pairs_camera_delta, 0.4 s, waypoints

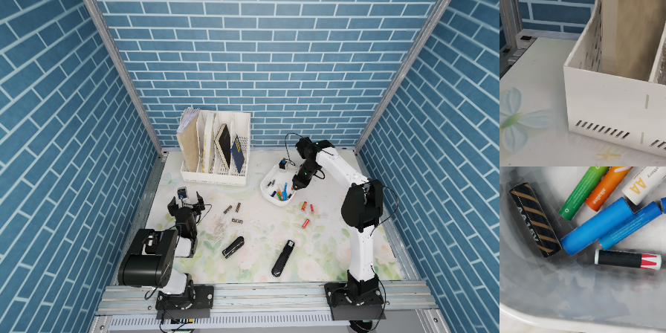R 210 90 927, -21 64 74, 50 -58 65, 20. L -273 130 885, -29 -62 73, 96 -20 21, 91. Camera 895, 1 -64 -77

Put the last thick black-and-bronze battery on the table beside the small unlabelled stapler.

R: position x=-39 y=+7 z=+12 rotation rx=+0.1 ry=-18.3 rz=-15.0 grip=-1 | L: position x=+0 y=+0 z=+0 rotation rx=+0.0 ry=+0.0 rz=+0.0
